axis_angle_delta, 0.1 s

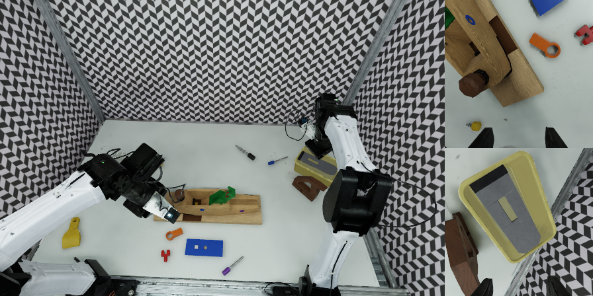R 427 -391 182, 24 -31 -92, 45 -80 39, 46. L 208 151 176, 21 -16 -97, -81 52 -26, 45. Camera -110 -51 817, 65 2 -76, 4 -100 1

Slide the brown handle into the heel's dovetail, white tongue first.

right position: -3.0 1.7 -1.5; rotation: 0.65 0.62 0.43 16.9; gripper: 4.7
left position: 0.0 0.0 0.0; rotation: -0.98 0.18 0.13 0.1; gripper: 4.5
